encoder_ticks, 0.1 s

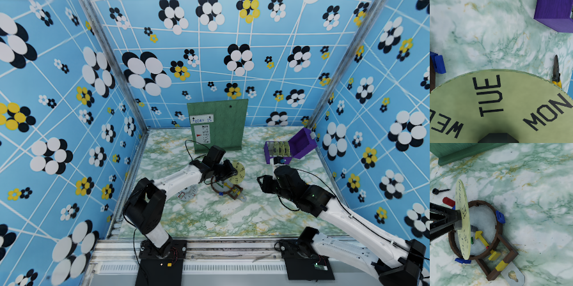R joints 43 52 46 -35 9 42, 232 -130 200, 65 38 -66, 9 -90 -43, 29. L joints -38 93 63 -16 20 -63, 305 -14 140, 27 -67 -69, 16 -67 72, 25. Camera -129 66 893, 64 1 -77, 0 -100 -2
2534,2641,2567,1651,2156,2525,29,1614,3110,2769,1861,2279,1333,25

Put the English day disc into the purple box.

2512,2631,2539,1780,2081,2458,29,1613,3084,2745,1989,2328,1327,0
